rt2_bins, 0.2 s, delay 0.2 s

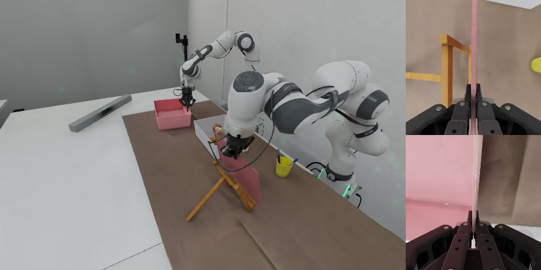R 489 -468 84, 23 61 -76, -97 19 -14, 4. L 629 339 266, -21 -32 -92, -97 -2 23, 7. Camera 1005 826 727, -38 -76 -53, -90 44 0

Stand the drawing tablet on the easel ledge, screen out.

0 129 128 127 128 128 128 255 128 128 128 128 128 128 255
